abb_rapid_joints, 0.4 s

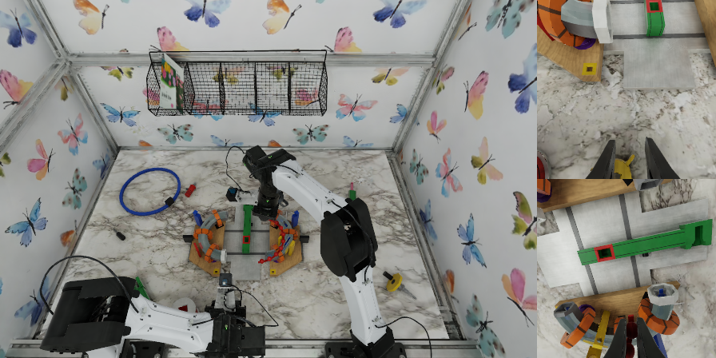R joints 34 124 112 -74 -5 -44, 350 -46 124, 2 13 -99, 98 -20 0, 12. L joints -89 100 47 -36 -46 -87, 130 47 39, 72 1 -69, -1 -100 -3, 28. Camera -122 -60 883, 63 0 -78, 0 -100 0
T_ROB_R: MoveAbsJ [34.3,123.6,112.0,-73.8,-4.9,-44.2], vmax, fine, tool0;
T_ROB_R: g_MoveTo 11.8;
T_ROB_L: MoveAbsJ [-88.7,99.7,46.6,-36.0,-45.7,-87.4], vmax, fine, tool0;
T_ROB_L: g_MoveTo 28.4;

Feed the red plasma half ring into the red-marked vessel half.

T_ROB_R: MoveAbsJ [35.4,132.4,119.7,-65.6,-8.5,-36.9], vmax, fine, tool0;
T_ROB_R: g_MoveTo 0.0;
T_ROB_L: MoveAbsJ [-91.3,101.8,45.6,-34.1,-51.0,-91.4], vmax, fine, tool0;
T_ROB_L: g_MoveTo 29.0;
